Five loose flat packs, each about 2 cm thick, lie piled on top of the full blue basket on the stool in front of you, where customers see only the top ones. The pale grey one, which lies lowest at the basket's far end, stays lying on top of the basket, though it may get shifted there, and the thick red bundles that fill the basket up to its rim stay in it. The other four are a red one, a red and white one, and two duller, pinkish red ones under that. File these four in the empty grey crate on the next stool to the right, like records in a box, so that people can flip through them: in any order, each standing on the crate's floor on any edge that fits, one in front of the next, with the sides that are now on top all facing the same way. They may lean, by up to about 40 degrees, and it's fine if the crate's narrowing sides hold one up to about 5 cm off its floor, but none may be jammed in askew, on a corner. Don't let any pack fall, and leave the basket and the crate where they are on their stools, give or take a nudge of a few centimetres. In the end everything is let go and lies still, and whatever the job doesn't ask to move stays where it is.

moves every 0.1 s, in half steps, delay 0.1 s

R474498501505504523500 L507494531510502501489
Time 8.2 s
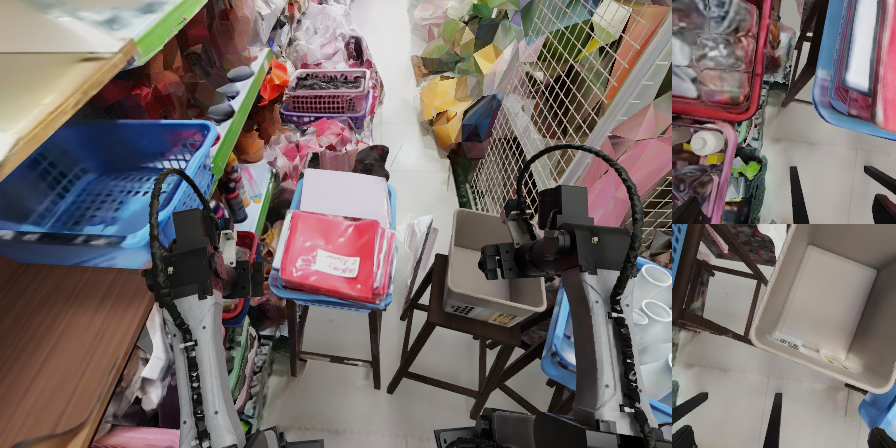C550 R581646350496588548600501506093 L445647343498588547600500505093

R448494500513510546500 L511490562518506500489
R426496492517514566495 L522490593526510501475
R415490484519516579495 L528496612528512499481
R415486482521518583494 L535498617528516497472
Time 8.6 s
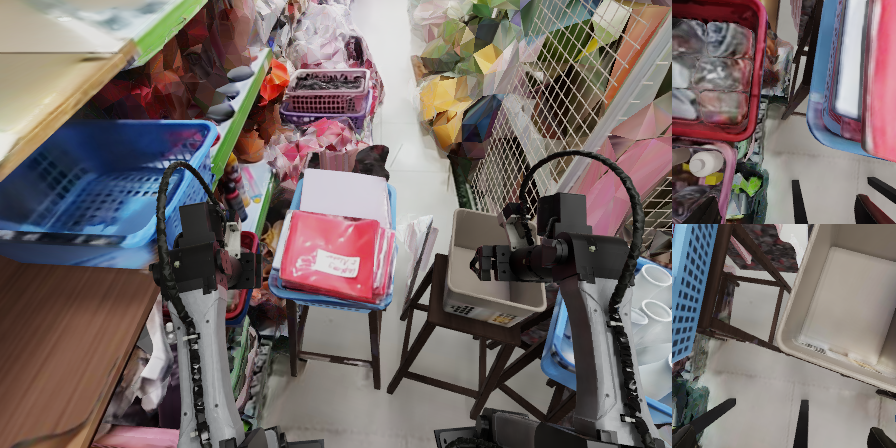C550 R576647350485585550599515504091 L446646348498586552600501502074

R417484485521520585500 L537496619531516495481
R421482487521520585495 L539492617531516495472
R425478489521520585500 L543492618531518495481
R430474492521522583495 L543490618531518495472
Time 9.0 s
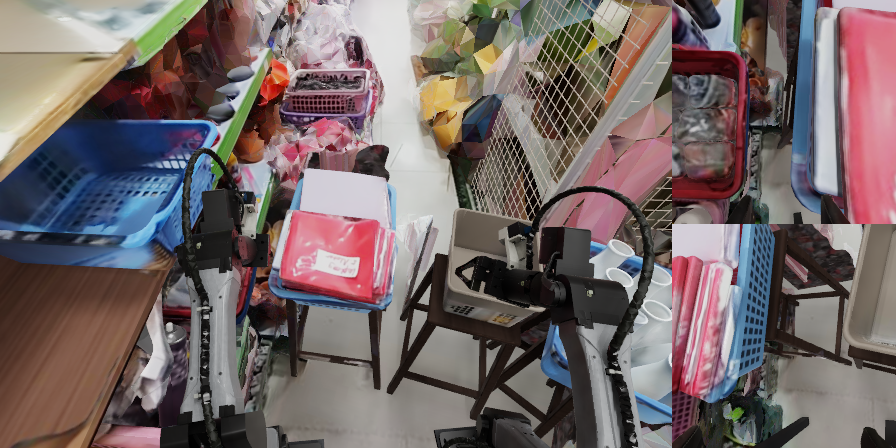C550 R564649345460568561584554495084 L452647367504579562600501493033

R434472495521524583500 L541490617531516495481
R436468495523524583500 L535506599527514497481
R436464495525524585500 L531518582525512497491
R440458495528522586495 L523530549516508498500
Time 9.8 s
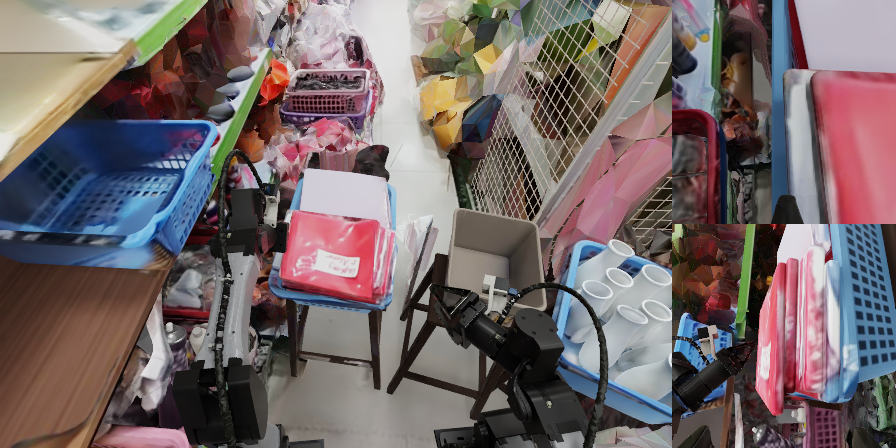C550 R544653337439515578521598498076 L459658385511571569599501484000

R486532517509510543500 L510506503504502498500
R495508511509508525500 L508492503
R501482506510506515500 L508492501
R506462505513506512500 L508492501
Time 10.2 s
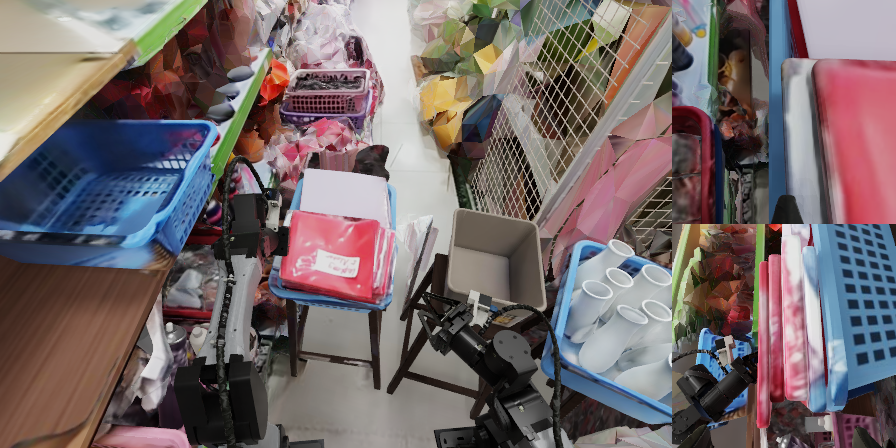C550 R541663339440505580503600496076 L459661385511572569599501483000

R504468502511504507500 L508492501
R504476500509504505500 L508492501
R502480500507502505500 L506492501
R500484500508502503500 L506492499
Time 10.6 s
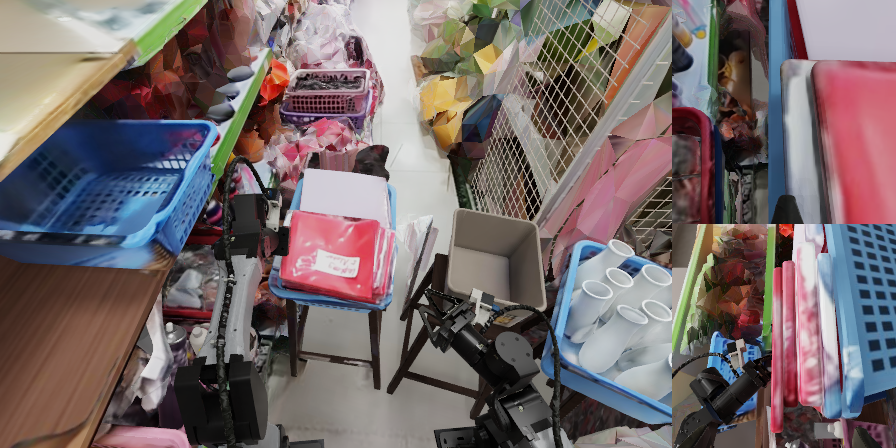C550 R541660339442500581500600499076 L459661385511571569599501483000

R500490500 L506494499
R500496500 L504494498
L502496498
hold
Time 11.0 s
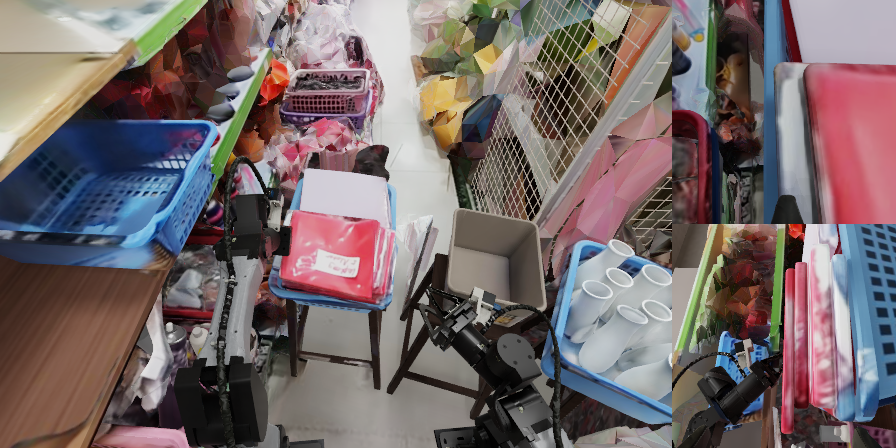C550 R541658339442497581498600502076 L461661385512571570598501482000

R500504500 L496498500
R500504500 L496498500
R500504500 L496498502
R500504500
R500504500
R500504500
R500504500
R500504500
R500504500
hold
R500504500
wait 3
L510498497500498498500
L521498496500494498500
L537500492500494500500
L550498488500494500500
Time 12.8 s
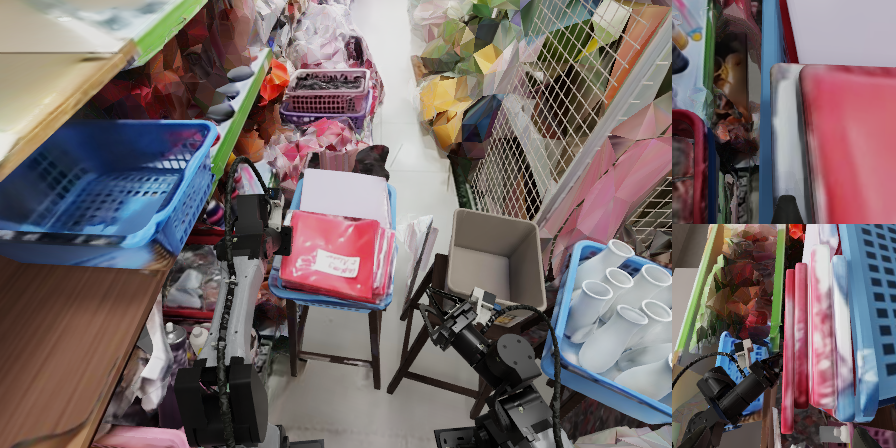C550 R541658339442497582499600503076 L462661385512571570599499483000

L554500482
L557506480500494500500
L557512478498494500500
L557514480
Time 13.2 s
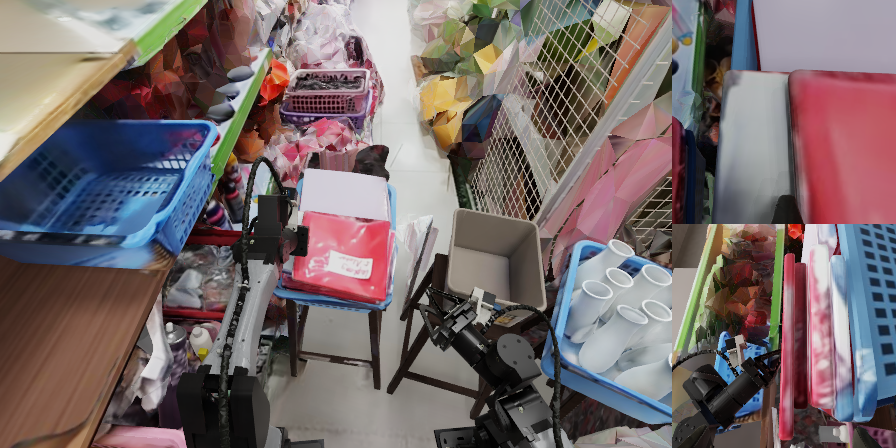C550 R541658339442497582499600502076 L471659384513569571599499483000

L552514482496498502500
L546514483496500502500
L526514487
L509514489
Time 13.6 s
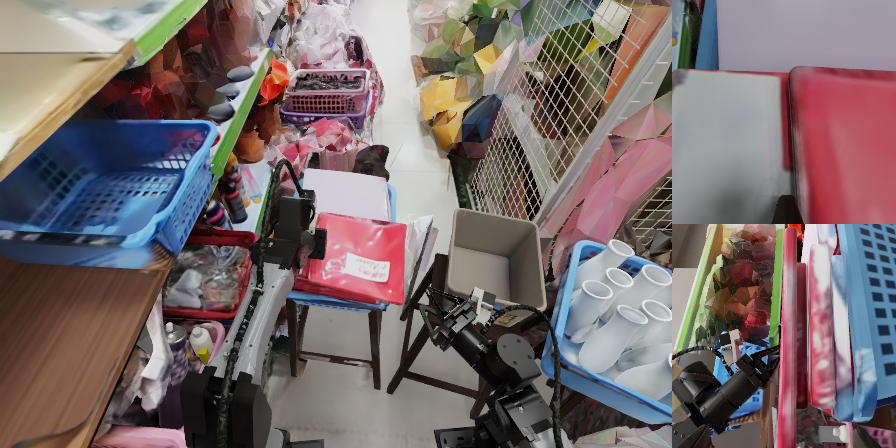C550 R541658339442497582499600502076 L481659382514569571598499482000

L499514492
L499514492
L499514492
L499514492
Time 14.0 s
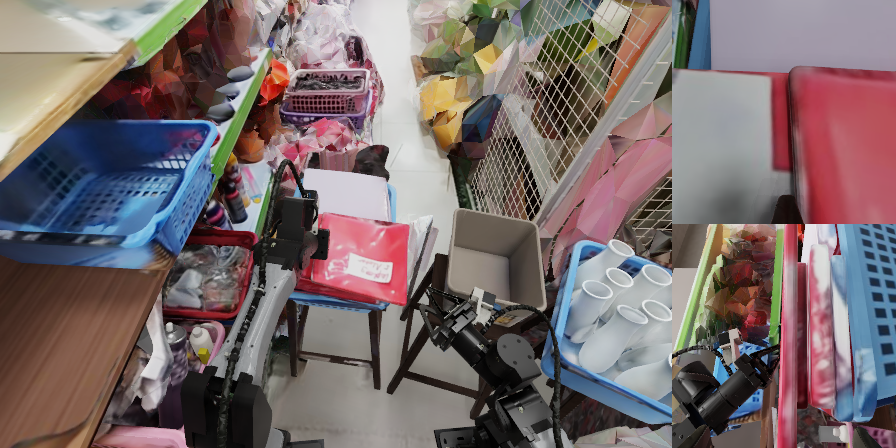C550 R541658339442497582499600502076 L482659381514569571598498482000

L499512492
L501508494
L500508496
L500506496
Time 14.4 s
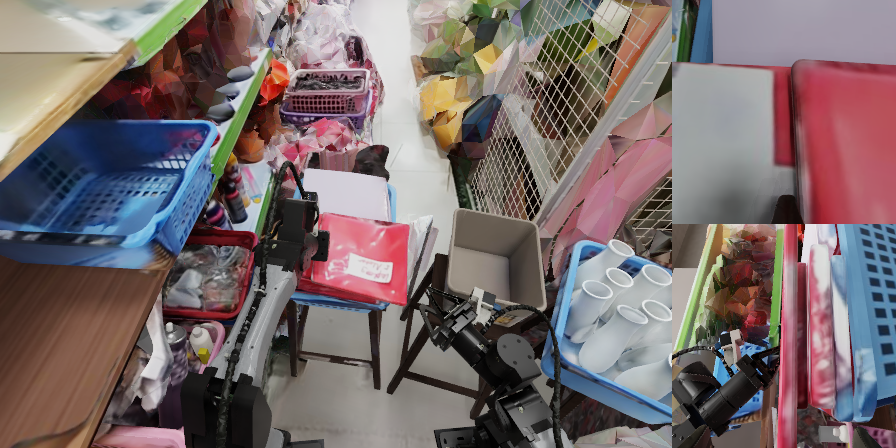C550 R541658339442497582499600502076 L482660381513570570598499483000

L500506498
hold
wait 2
R494486515506506503491 L490492501498506500500
R490470531511512505491 L478482501498510502500
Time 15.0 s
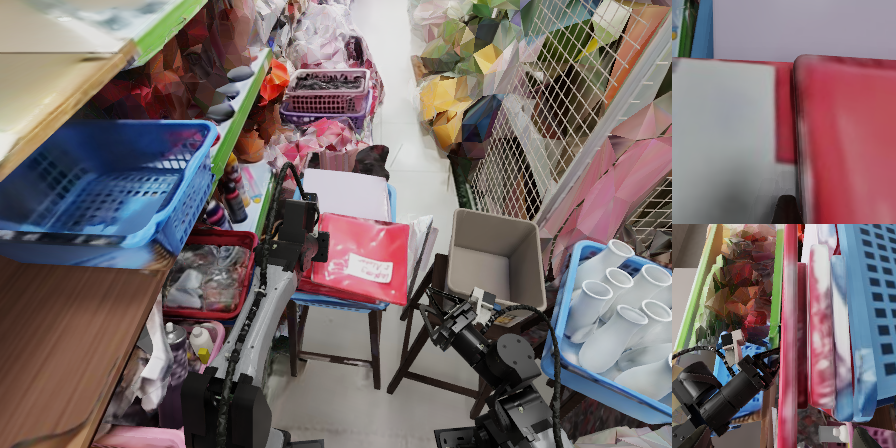C550 R541658339442497582499600502074 L482661380512571570599500483000

R475470543511512507486 L454476515500510500500
R468470549511512507490 L432470531504510500500
R464468548511512507485 L417474543504508502500
R462462548511512507490 L414486549504508502500
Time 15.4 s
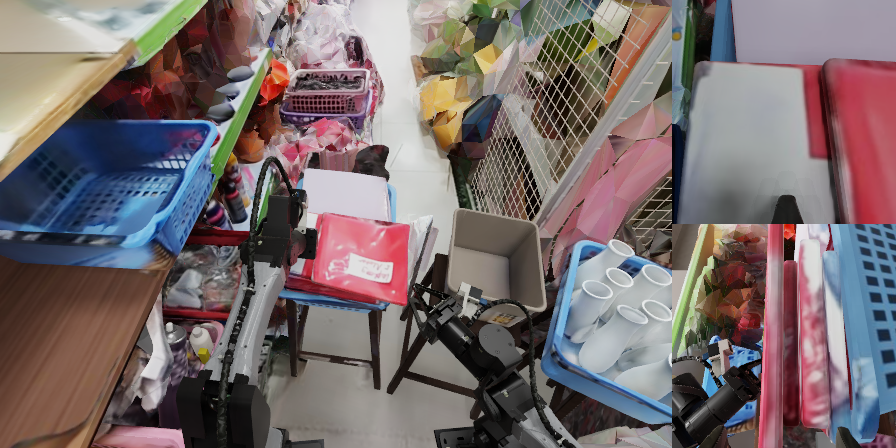C550 R535661345443501582500600499056 L474657381514571569598499482000

R463458542511510507489 L416494551504508502500
R465456538511506507493 L415494553506506503500
R479462524509504507460 L436504547508504503500
R490472515506502505460 L457516541510502503500
